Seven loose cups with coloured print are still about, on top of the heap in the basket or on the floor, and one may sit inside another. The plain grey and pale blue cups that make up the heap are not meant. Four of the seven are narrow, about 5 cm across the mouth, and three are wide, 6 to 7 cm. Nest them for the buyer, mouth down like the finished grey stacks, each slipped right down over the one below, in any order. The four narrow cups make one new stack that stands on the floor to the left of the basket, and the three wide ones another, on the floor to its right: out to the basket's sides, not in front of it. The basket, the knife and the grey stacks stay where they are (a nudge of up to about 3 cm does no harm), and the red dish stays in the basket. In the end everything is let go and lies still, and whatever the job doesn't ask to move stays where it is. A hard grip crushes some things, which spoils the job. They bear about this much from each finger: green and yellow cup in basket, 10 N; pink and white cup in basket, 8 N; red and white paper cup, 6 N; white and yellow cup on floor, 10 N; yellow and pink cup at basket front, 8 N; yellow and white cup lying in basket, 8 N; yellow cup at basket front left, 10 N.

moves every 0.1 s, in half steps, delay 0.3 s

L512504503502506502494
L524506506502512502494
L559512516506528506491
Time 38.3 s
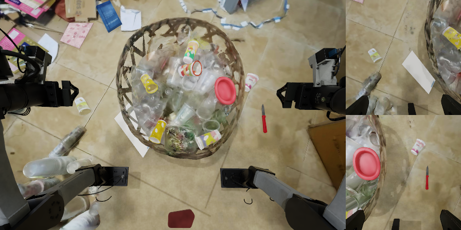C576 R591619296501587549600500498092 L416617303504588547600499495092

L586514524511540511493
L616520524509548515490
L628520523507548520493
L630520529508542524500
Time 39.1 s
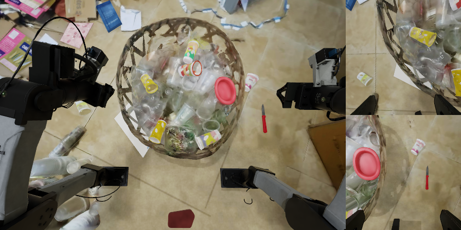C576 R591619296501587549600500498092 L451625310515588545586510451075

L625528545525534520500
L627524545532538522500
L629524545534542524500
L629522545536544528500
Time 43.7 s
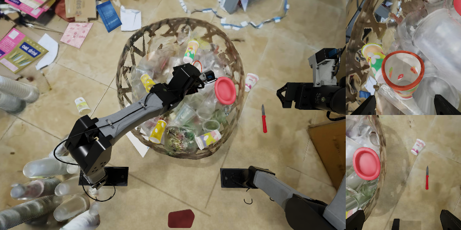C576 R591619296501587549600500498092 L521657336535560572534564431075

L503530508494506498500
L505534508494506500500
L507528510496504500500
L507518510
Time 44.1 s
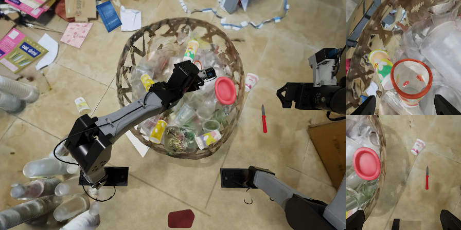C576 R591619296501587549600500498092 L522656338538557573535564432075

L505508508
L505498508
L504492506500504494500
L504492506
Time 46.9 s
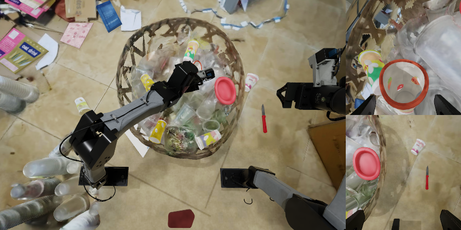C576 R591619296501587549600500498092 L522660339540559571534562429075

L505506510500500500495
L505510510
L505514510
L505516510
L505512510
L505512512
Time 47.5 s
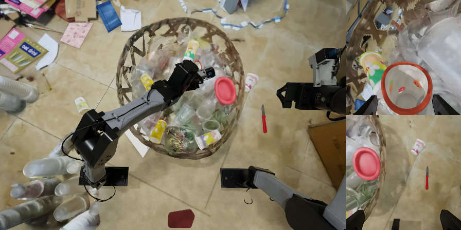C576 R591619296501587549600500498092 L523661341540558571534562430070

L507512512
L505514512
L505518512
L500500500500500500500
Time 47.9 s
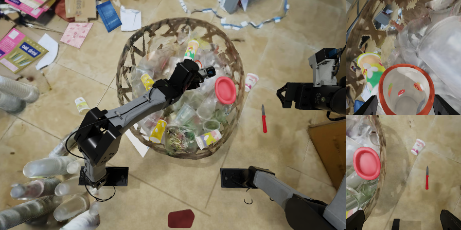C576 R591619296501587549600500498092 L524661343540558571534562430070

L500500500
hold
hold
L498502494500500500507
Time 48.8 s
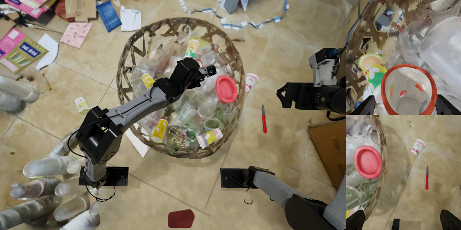C576 R591619296501587549600500498092 L525661344541557571534563430077

L497506488
L497506488
L497506488
L497506488
L497506488
L497506488
L495502484
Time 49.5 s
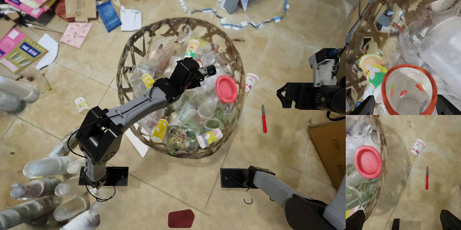C576 R591619296501587549600500498092 L525661344541557571534563430077

L491498481
L482480465
L472456450
L462420444489490485496
L458394443480484469500
L466408466466472448493
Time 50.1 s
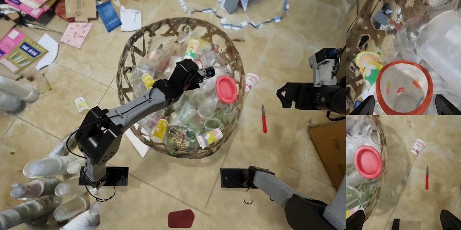C576 R591619296501587549600500498092 L522662341540559570533562429077

L473438488455464433494
L477474510447456428492
L479482521443452424495
L490476527446450418500
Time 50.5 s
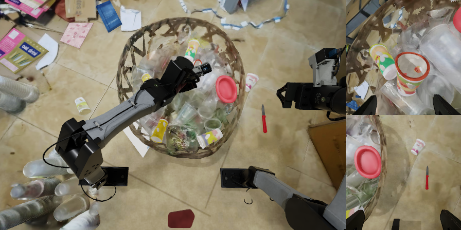C576 R591619296501587549600500498092 L517649336543561566550546426069

L496482528450450415500
L496492534448446419500
L491506539441446426500
L495520546441450436500
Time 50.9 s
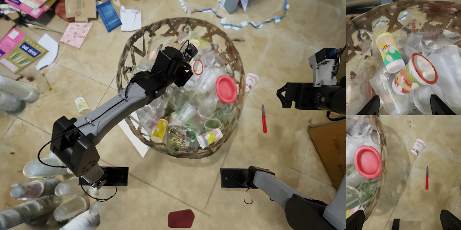C576 R591619296501587549600500498092 L513646342550559564577503437065

L497524550444454442500
L504524536461468461500
L510524521474480476500
L509516507485490487500
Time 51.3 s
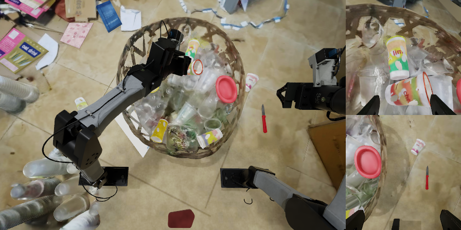C576 R591619296501587549600500498092 L511647351552558563585463463065

L506508502491494493500
L504502500494496496500
hold
hold
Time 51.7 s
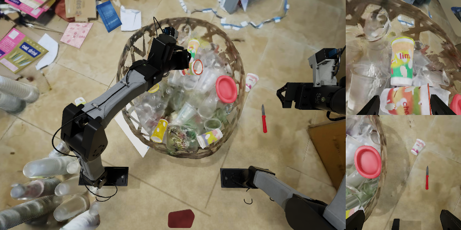C576 R591619296501587549600500498092 L512650354553559561584452475065

L502506498
L502508498
L502506500
L502506500
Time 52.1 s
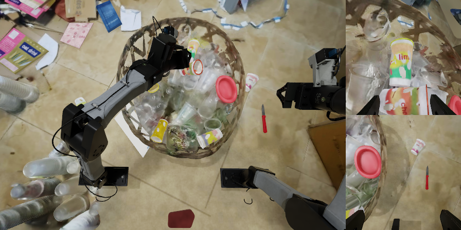C576 R591619296501587549600500498092 L512649354553559561583450476065

L502506500
L502506500
L502506498
L502504498
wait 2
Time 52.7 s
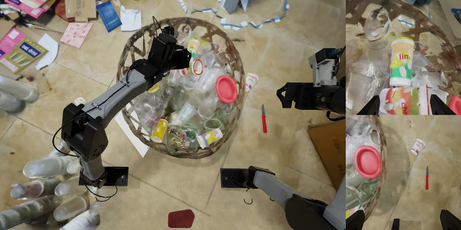C576 R591619296501587549600500498092 L512649354553559561583450476065

L504506502498502500500
L506510506
L507512508498504502500
L505514510
L505512510498504502500
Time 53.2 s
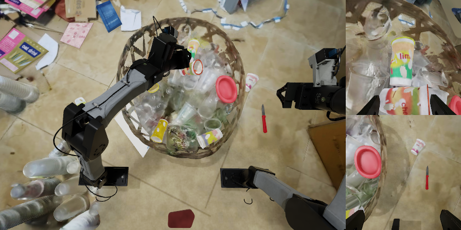C576 R591619296501587549600500498092 L513650354553559561583450476065

L503508510498506502500
L503510512498506502500
L501510514498506504500
L501510512500506504500
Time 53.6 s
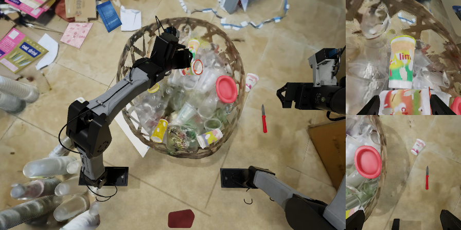C576 R591619296501587549600500498092 L514652355553561558583450476065

L501510512500506504500
L501512512500506504500
L501510512500506504500
L501512512500506504500
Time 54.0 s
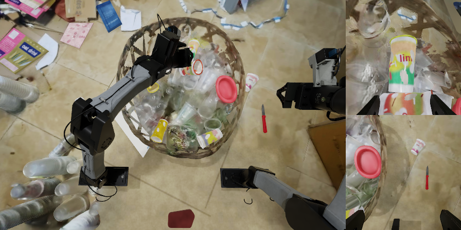C576 R591619296501587549600500498092 L515654357554563556583450476065

L503512514500506504500
L503512512500506504500
L503512512500506504500
L503512512498506504500
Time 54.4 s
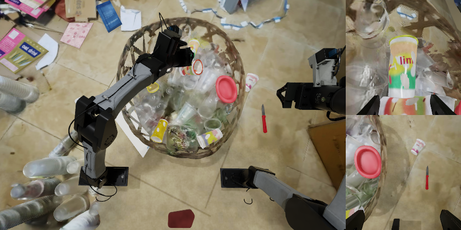C576 R591619296501587549600500498092 L516655358554564555583451474065

L501510512
L501512512
L503512512500506504500
L503512512498506504500
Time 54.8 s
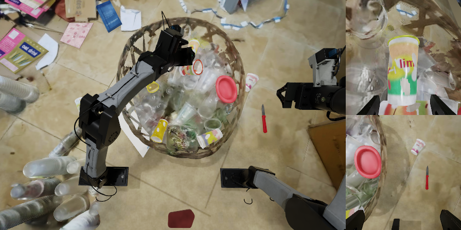C576 R591619296501587549600500498092 L517657360555565553583451474065

L503512512500506504500
L505512512500506504500
L503512510500506504500
L503512510
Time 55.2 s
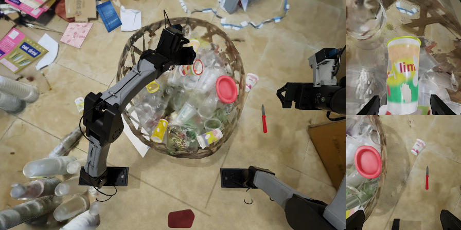C576 R591619296501587549600500498092 L519659361555566551583452473065

L505514512
L503514512
L503516510
L505516510
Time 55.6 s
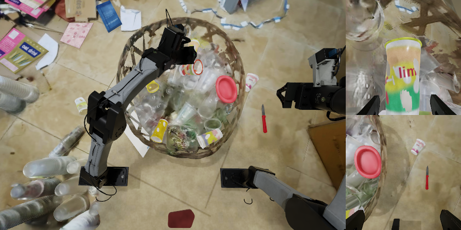C576 R591619296501587549600500498092 L520660363555567550583452472065

L505512510
L505512510
L507514508
L507514508
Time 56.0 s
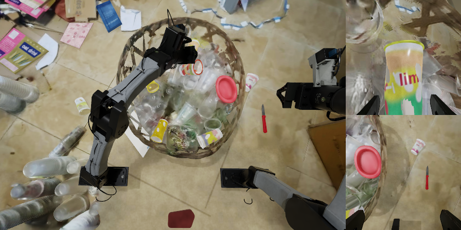C576 R591619296501587549600500498092 L521662364555567550583452472065

L504512504
L502510502
L500510500
L500508498
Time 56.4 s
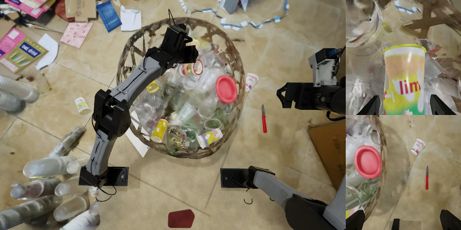C576 R591619296501587549600500498092 L522663366555566550583452472065

L500508498
L500510498
L500510498
L500508498
L500508498
L500508498
L500510498
L500510498
L500508498
L500508498
L500508498
L500508498
L500508498
L500508498
L500508498
L500508498
L500508498
L500508498
L500508498
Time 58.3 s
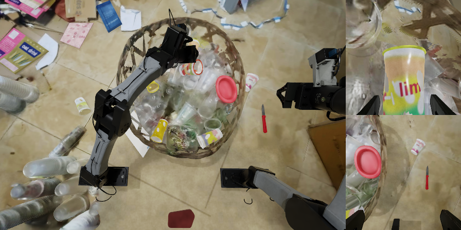C576 R591619296501587549600500498092 L522663366555566550583452471065

L500508498
L500508498
L500508498498500502484
L500508498498500502484
L500508500498500502492
L498508500
L500508500
L500508500
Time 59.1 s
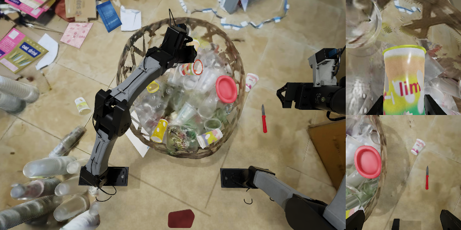C576 R591619296501587549600500498092 L522663366555567550583453471049

L500506500
L498508500
L498506500
L500508500
L500506500
L500508500
L498506500
L498506500
L500508500
L500506500
L500508500
L500506500
L500506500
L498506500
L498506500
L500508500
L500506500
L500508500
L500506500
L500508500
L498506500
L498506500
L500506500
L500506500
L500506500
L500506500500500500494
L498506500500500500494
L498506500
L500506498
L500506498
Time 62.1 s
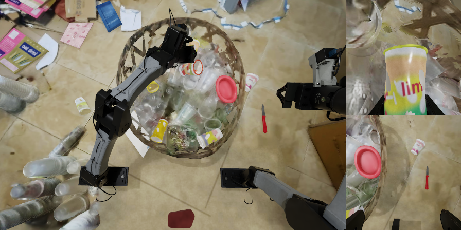C576 R591619296501587549600500498092 L522664366555567550583453471044

L500506498
L498506498
L500506500
L498506498
L498506498
L500506498
L500506498
L500506498
L498506498
L498506498
L498506498
L500506498
L500506498
L498506498
L498506498
L500506498
L500506498
L498506498
L498506498
L498506498
L500506498
L500506498
L500506496
L498506498
L498506498
L498506496
L498506496498500500505
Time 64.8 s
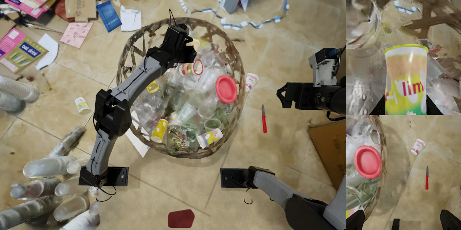C576 R591619296501587549600500498092 L522664366555566550583453470044

L498506496498500500505
L498506496
L500504496
L500504496
L500504496
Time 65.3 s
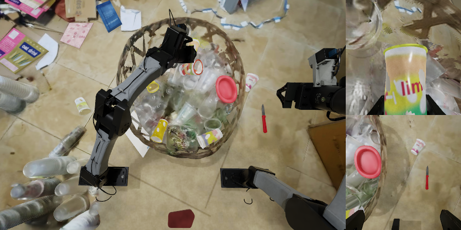C576 R591619296501587549600500498092 L522664366555566550583453471048

L500504496498500500493
L498504496498500500493
L500504496
L500504496
L500504496
L498504496
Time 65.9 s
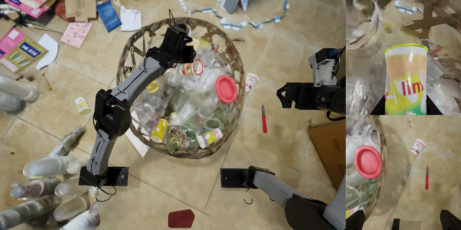C576 R591619296501587549600500498092 L522664366555566550583453471043

L498504496
L498502496
L498502496
L500502496
L500502496
L500502496
L498502496
L498502496
L500502496
L500502496
L500502496
L498502496
L498502496
L498502496
L500502496
L500502496
L500502496
L498502496
L498502496
L498502496
L498502496
L500502496
L500502496
L498502496
L498502496
L498496496
L498490494
L493468490
L489446487
L485414483
L483386485
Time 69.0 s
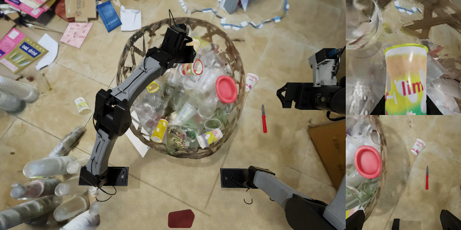C576 R591619296501587549600500498092 L522664366555567550583453471043

L486378495510498495500
L490370503515498491500
L495380508519498489500
L497394510519498489500
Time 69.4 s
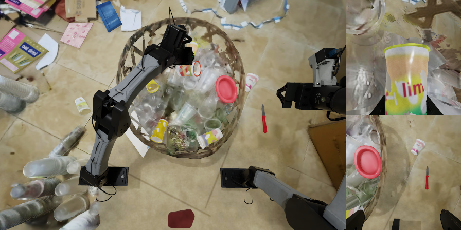C576 R591619296501587549600500498092 L519662361552574543585455474043

L497402510517498491500
L497402510517498491500
L497406512519498489500
L497414510517498491500
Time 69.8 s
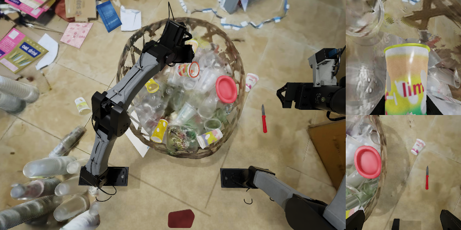C576 R591619296501587549600500498092 L519658361552573543585455474043

L495418508515498491500
L495420508515498491500
L495420508515498491500
L495420508515498491500
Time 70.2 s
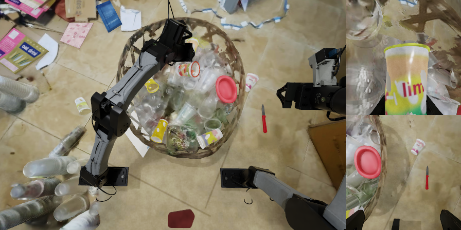C576 R591619296501587549600500498092 L520657362553572544585454473043

L495420508515498491500
L495420508515498491500
L495426508514498493500
L494440506512498493500
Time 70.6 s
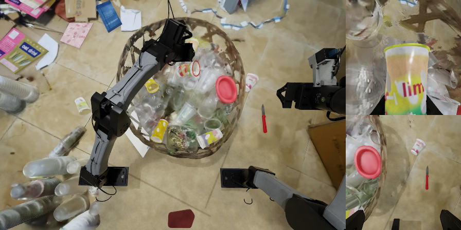C576 R591619296501587549600500498092 L520657362553572544585454473043

L496464506508498497500
L496488504
L498498504
L498498504
